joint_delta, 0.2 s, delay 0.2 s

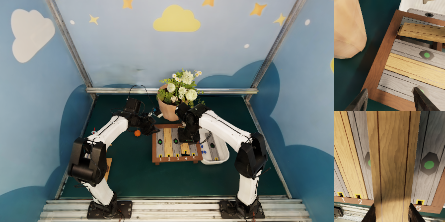R joints 39 111 100 -75 -8 38, 282 -49 140, -4 14 -99, 2 -99 -14, 43. L joints -14 99 73 -32 37 42, 378 105 154, 27 -68 -68, -93 -37 1, 60. Camera -125 58 890, 64 -1 -77, 0 -100 2

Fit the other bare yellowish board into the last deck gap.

R495497453539495491457 L500500500500500500501
